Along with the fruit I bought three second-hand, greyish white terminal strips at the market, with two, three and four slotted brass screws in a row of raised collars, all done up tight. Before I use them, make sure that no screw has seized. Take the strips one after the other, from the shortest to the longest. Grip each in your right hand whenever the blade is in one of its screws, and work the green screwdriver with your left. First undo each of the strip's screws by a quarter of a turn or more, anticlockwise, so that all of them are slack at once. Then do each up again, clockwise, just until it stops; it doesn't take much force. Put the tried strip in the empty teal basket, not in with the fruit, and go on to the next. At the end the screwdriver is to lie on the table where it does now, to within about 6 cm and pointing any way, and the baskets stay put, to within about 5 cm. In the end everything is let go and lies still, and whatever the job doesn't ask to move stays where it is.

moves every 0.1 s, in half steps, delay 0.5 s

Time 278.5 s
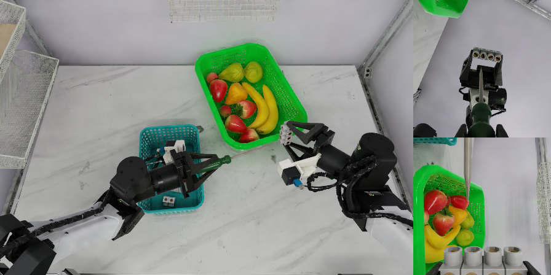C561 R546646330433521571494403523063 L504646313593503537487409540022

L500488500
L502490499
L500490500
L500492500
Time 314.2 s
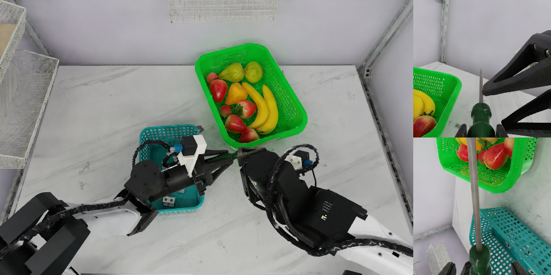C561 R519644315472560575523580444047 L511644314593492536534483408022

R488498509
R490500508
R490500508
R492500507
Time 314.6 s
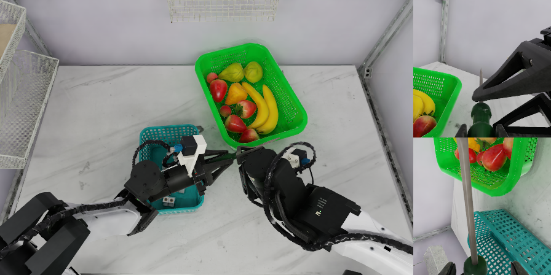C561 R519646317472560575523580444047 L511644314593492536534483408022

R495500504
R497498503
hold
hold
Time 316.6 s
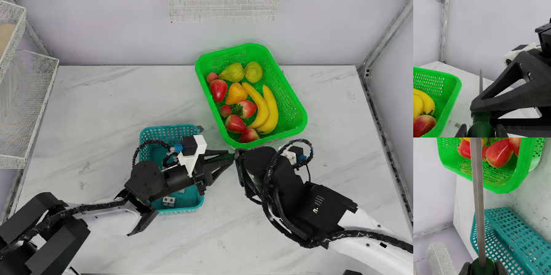C561 R517646318469559575523581445020 L511645314593492536534482408022

R496494501
R496494501 L472502487
R496494501 L444504476
R499494503 L436502473
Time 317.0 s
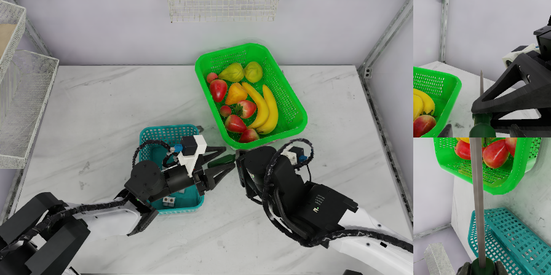C561 R518647318470561574524580444020 L511645314593492536534482408045

R499494503 L429484471505502496500
R499494503 L429480465506506493500
R499494503 L435486463505506496500
R501498487502490489490 L462486472505508496500
R501500468502478478490 L488484481505508496500
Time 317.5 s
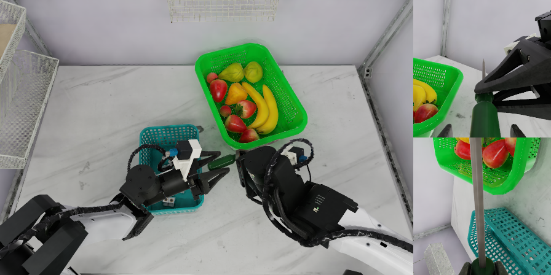C561 R518647318470561574523580444020 L505649312592496538537481409045

R501502452503468467490 L500488487503508497500
R503504441500460461490 L499494492
R506510438499458458490 L500496494
R506514436498456454490 L499498496
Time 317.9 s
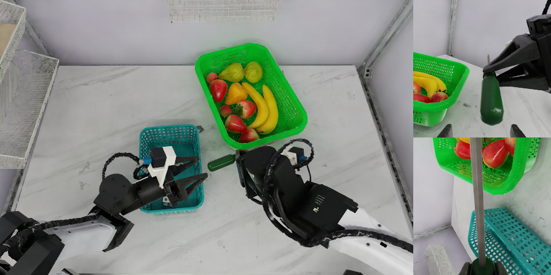C561 R518647318470561574523580444020 L494647309592494539537482409045

R502514433498454454490
R502512433496454455490
R504510437496452456490
R506510438497452458490
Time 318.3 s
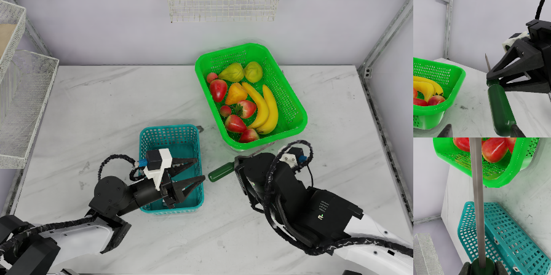C561 R517647312468564570542576450020 L494646308593492536535483408045

R506514438497452458490
R506516438495450459490
R503516441495450459490
R504518443496448461490
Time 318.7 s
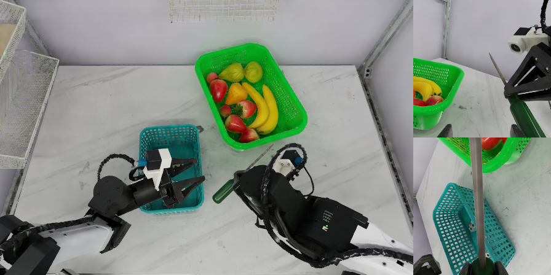C561 R516649303469571563565564460020 L494646307593492535534482407045

R504520443496448461490
R505524445494448462490
R503526445494448462490
R502526448494446462490
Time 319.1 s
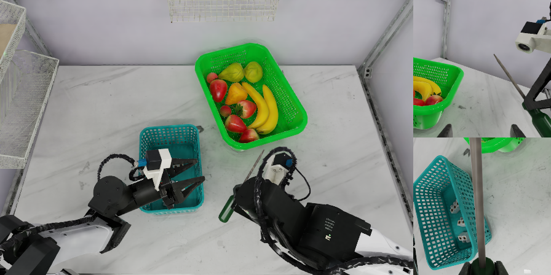C561 R516650297469576557581553474020 L494646307593492535534482407045

R502532448492446460490
R503532452492446460490
R502534454492446462490
R502534454491444465490
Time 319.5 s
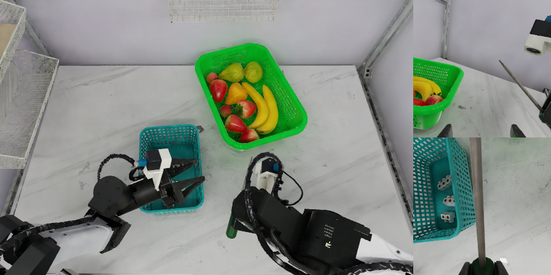C561 R515652290470581550592539493020 L494646307593492535534482407045

R503536456491444465490
R501536457489444466490
R498538460490442467490
R498538460488442468490
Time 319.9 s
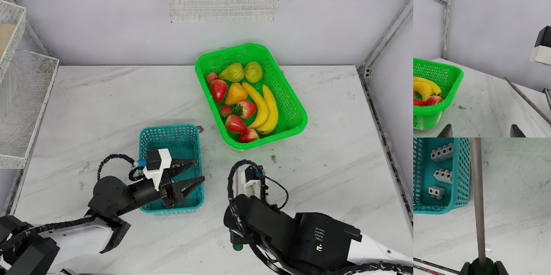C561 R514656284473587542596522517020 L494646307593492535534482407045

R499538462488442468490
R499538462488440468490
R499540464487440471490
R502542465487440471490
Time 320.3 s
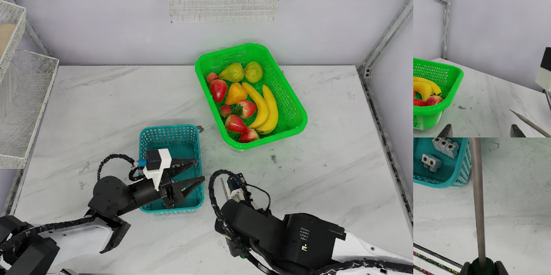C561 R512661280476590535592510537020 L494646307593492535534482407045

R500542466485440471490
R497542469486440473490
R497544469484440474490
R498544471482440475490
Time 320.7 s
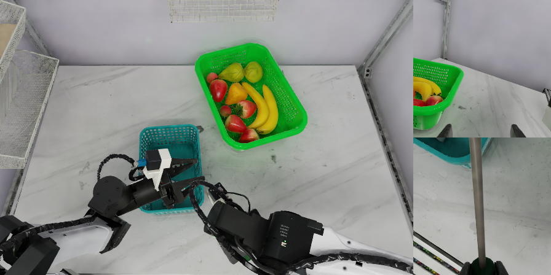C561 R510666277480594527581500559020 L494646307593492535534482407045

R494546472483440477490
R495546474481440477490
R495548476481440479490
R496552478481440479490
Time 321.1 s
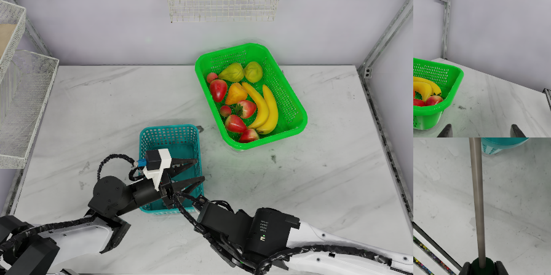C561 R508673275485597520563494577020 L494646307593492535534482407045

R498554477482446481490
R502550478483456483490
R507544478484466487490
R507536480485472489490
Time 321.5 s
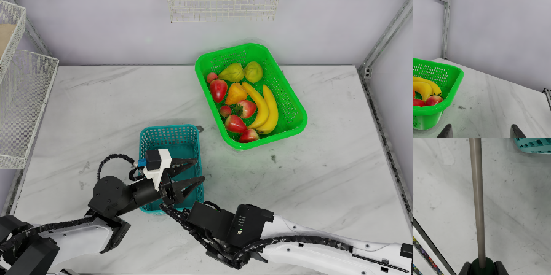C561 R506681274492599511537493593020 L494646307593492535534482407045

R509524479488480490490
R513522478488486490490
R516520479488490492490
R518522478488492492490
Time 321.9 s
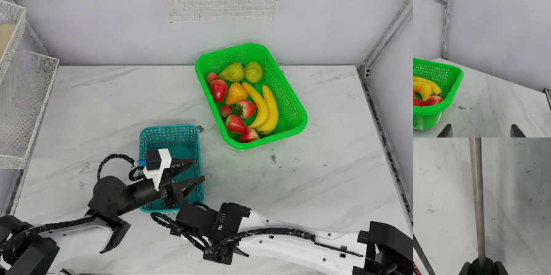C561 R504689274497600506517494598020 L494646307593492535534482407045

R521526477488492490490
R525532476487492488490
R528534472486492486490
R532528471486494486490
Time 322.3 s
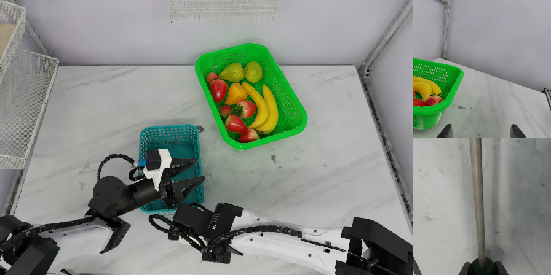C561 R503691274497600506511494599020 L494646307593492535534482407045

R534524470486494486490
R536520470486496486490
R536520470486496486490
R537520469485496484490
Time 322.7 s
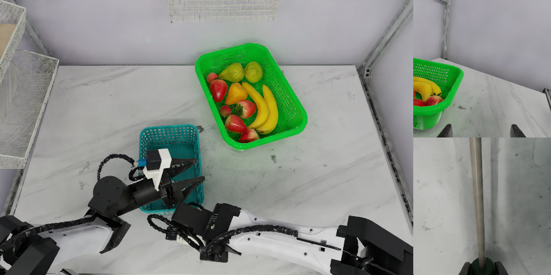C561 R501693275496600507509494599020 L494646307593492535534482407045

R537520469485496484490
R534516472486496486490
R528512477489496489490
R521510481490498491490
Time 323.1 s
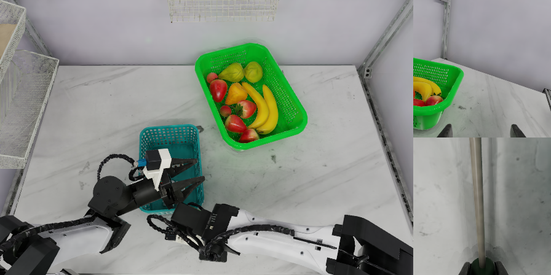C561 R500693275495600507509494599020 L494646307593492535534482407045

R513508489493498494490
R505504496
R503502497
hold
